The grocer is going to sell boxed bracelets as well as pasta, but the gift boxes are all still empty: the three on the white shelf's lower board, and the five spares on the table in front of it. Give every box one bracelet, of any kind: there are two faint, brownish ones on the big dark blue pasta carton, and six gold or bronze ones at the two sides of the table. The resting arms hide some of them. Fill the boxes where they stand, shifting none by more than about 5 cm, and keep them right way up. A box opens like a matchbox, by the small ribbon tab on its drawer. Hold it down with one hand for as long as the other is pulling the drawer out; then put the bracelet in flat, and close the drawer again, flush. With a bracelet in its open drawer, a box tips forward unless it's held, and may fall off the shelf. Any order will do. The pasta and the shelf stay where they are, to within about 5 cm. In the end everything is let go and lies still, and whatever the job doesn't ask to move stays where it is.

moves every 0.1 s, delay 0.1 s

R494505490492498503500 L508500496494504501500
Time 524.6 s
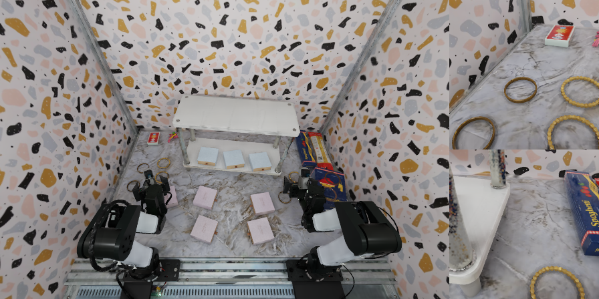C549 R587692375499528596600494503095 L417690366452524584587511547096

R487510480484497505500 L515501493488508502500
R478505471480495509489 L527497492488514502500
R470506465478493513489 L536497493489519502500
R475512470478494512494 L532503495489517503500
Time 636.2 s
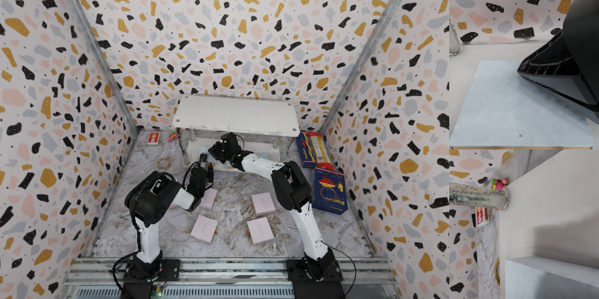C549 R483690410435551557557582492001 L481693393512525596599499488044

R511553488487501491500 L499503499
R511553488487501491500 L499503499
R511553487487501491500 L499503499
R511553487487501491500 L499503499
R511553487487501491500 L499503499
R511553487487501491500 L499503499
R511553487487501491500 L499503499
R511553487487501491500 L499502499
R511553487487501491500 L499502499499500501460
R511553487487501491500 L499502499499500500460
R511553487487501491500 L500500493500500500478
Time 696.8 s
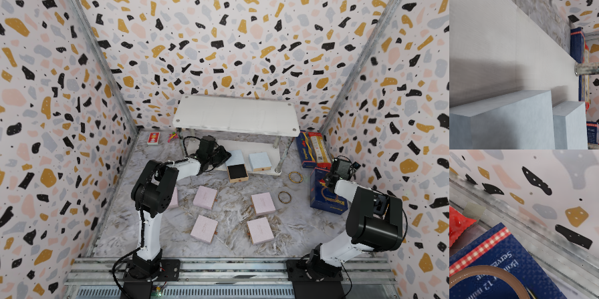C549 R641696370561568541557499418007 L512690403566550556557418506005

R467468484492493501493 L482549482484497511500
R461466488495493499493 L482548482485497511500
R463469491498495498493 L482548482485497511500
R464474490499497497493 L482548482485497511500
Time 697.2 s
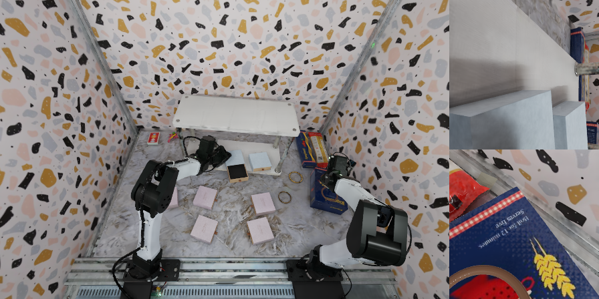C549 R630691365555574539564492424007 L512690403566550556557418506005

R465476490501499496493 L482549482484497511500
R464477491502499496493 L482549482484497511500
R465479490502500496493 L482548482485497511500
R465482488502500496493 L482548482485497510500
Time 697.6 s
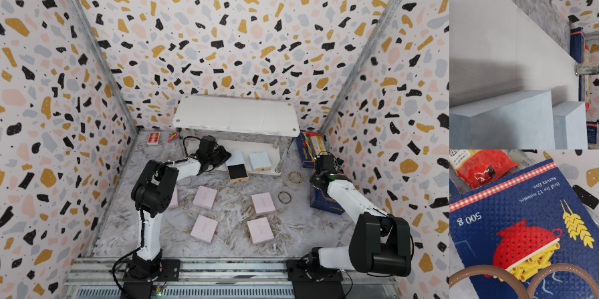C549 R617687363553574541570489430007 L512690403566550556557418506005

R465482488502500496493 L482548482485497510500
R465481488503500497493 L482549482484497511500
R465480489503500497493 L482549482484497511500
R466478492504500497493 L482549481484497511500
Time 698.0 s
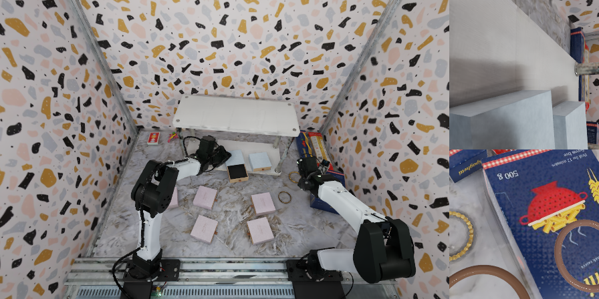C549 R601686359550575542576485436007 L512690403566550556557418506005

R465478495504500497494 L482548482485497510500
R465479497504500497494 L482548482485497510500
R464483498503500497494 L482548482485497511500
R464485500502499498494 L482549482484497511500
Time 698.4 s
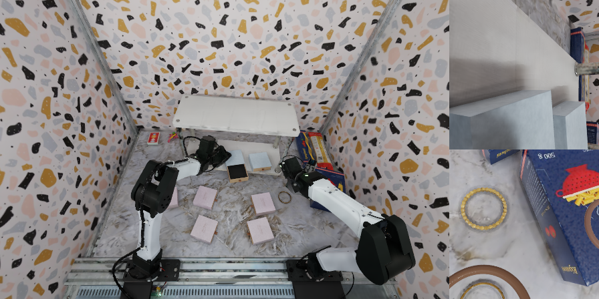C549 R588683358548575546579485441007 L512690403566550556557418506005

R464485503502499498494 L482549482484497511500
R464484505502499498494 L482548482485497511500
R477485504503500497494 L482548482485497510500
R477485505503500497494 L482548482485497510500
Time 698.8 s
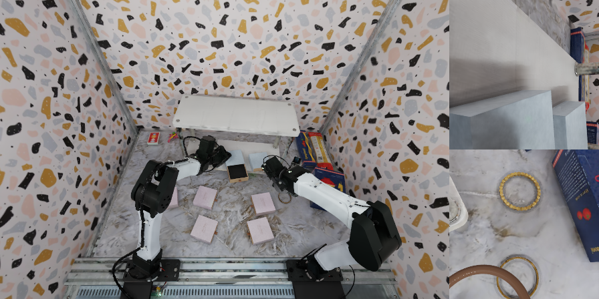C549 R574682359544576547583485446007 L512690403566550556557418506005

R475485507503499497494 L482549482484497511500
R465484512502497497494 L482549482484497511500
R475486509503498498494 L482549481484497511500
R476486509502498498494 L482548482485497510500
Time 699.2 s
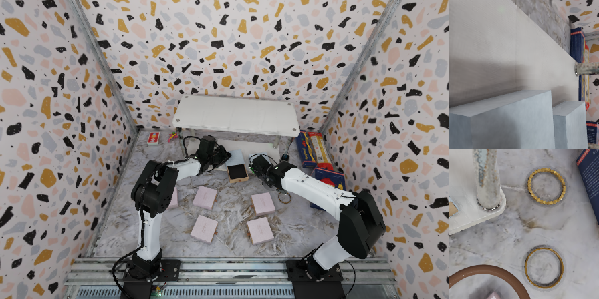C549 R563681362542577548585484450007 L512690403566550556557418506005

R474486509502497497494 L482548482485497510500
R463485513502495498494 L482548482485497511500
R473488509502497498494 L482549482484497511500
R475488508501497498494 L482549481484497511500
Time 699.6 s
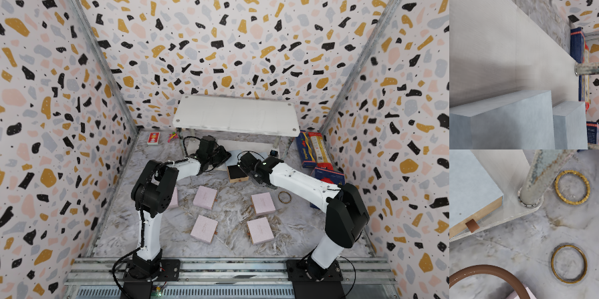C549 R553680365540577550588483455007 L512690403566550556557418506005

R473487509501497498494 L482548482485497511500
R463486512501495498494 L482548482485497510500
R473489507501497498494 L482548482485497510500
R475491506500497498494 L482549481484497511500
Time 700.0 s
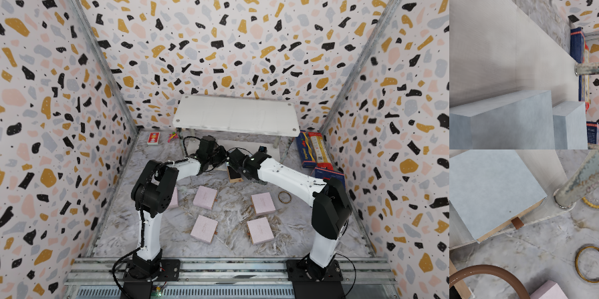C549 R542678369538577552590483460007 L512690403566550556557418506005

R477491506500497498494 L482549482484497511500
R472490509500497499494 L482549482484497511500
R474491506500496499494 L482548482485497510500
R482493503500497499494 L482548482485497510500
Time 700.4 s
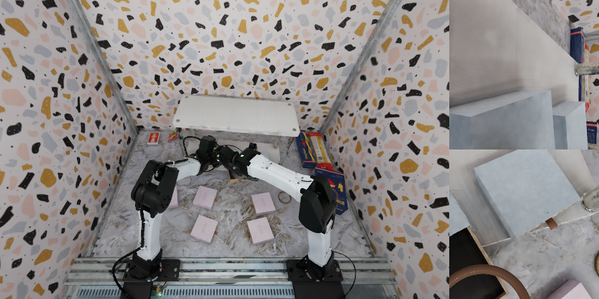C549 R533678372536577553591483463007 L512690403566550556557418506005

R488496502 L482548482485497511500
R491498503 L482549482484497511500
R490499504 L482548482484497511500
R491499503501498499494 L482548482485497511500
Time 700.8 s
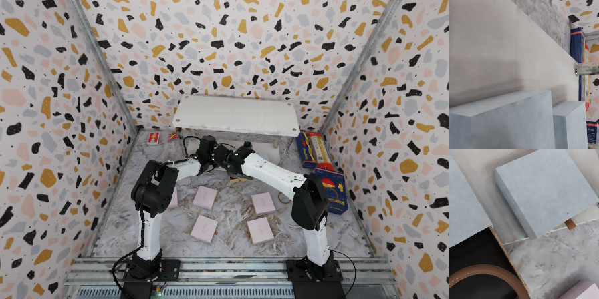C549 R529678374535577553592482464007 L512690403566550556557418506005

R491498503 L482548482485497510500
R491497503 L482548482485497510500
R489497505502498500494 L482549481484497511500
R490497505502498500494 L482548482484497511500
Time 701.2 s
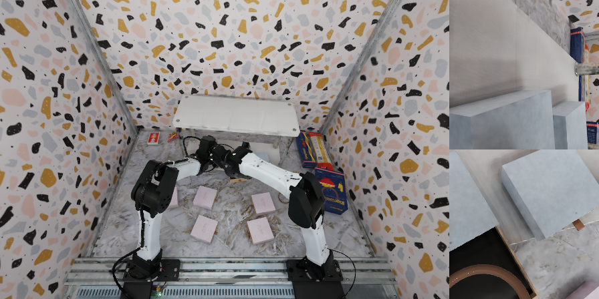C549 R528680375535578552592482465007 L512690403566550556557418506005

R492496503502498500494 L482549482484497511500
R493494502502498501494 L482548482485497510500
R494493501502498501494 L482548482485497510500
R495493501 L482548482485497511500
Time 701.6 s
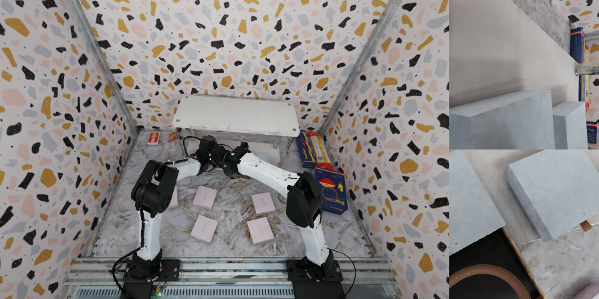C549 R527681376535578552592482466007 L512690403566550556557418506005

R496493501 L482549482484497511500
R496492500 L482549482484497511500
R496492500 L482548482485497511500
R497492500 L482548482485497510500
R497492500 L482548482485497510500
R497492500 L482549481484497511500
R497492500 L482549482484497511500
R497492500 L482549482485497511500
R497492500 L482548482485497510500
R498493500 L482548482485497510500
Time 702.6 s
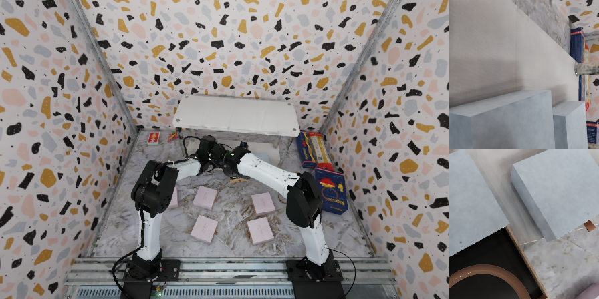C549 R526681376534578553593482467007 L512690403566550556557418506005

R499494501 L482548481484497511500
R501495501 L482549481484497511500
R502496501 L482549481484497511500
R502497500 L482548482485497510500
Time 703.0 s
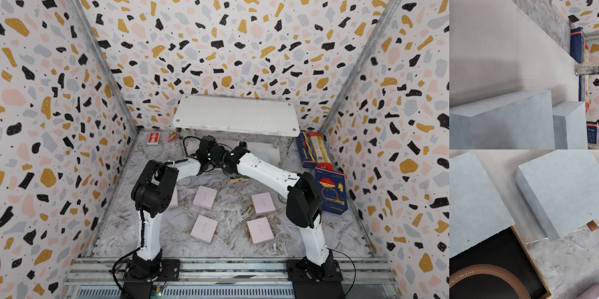C549 R525680376533578553593483467007 L512690403566550556557418506005

R502497500 L482548482485497510500
R503497500 L482548482485497511500
R502497500 L482549481484497511500
R502497500 L482549481484497511500
R503497500 L482549482484497511500
R503497500 L482548482485497511500
R503497500 L482548482485497510500
R506503506503501498494 L482548482485497510500
R510508512505501497494 L482549481484497511500
R513513513504501496494 L482549482484497511500
R515516511503501495494 L482549481484497511500
R513514509503501497494 L482548482485497510500
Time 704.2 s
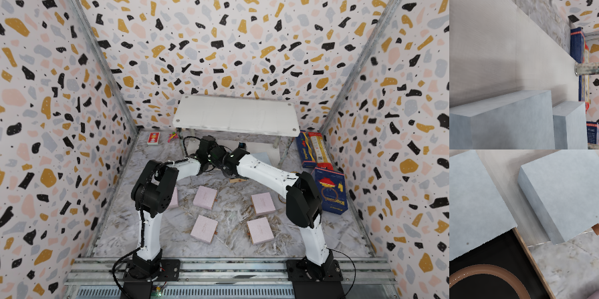C549 R525683377534577555593482468007 L512690403566550556557418506005

R511514506502501498494 L482548482485497510500
R509513504 L482548482485497511500
R507510504502502499494 L482549481484497511500
R506507503501502498494 L482549482484497511500
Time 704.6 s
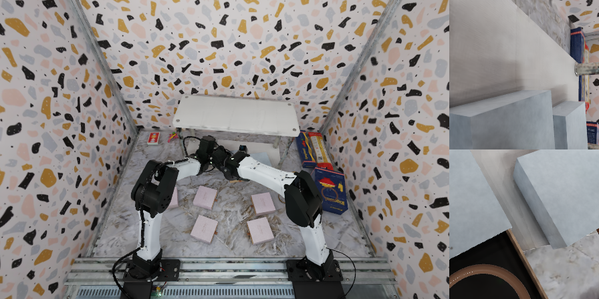C549 R527688377535576555593480469007 L512690403566550556557418506005

R504506502500501497494 L482549482484497511500
R504506505500501497494 L482548482485497511500
R502506509501502497494 L482548482485497510500
R502505509501502498494 L482548482485497510500
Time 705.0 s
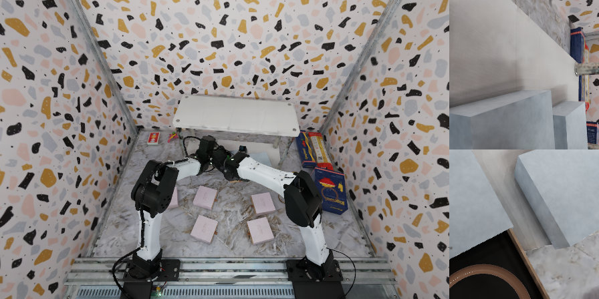C549 R527688378535576555593480469007 L512690403566550556557418506005

R501504508505502501494 L482549481484497511500
R499504505507501504494 L482549481484497511500
R500506504509501506494 L482549481484497511500
R502503502510501508494 L482548482485497510500
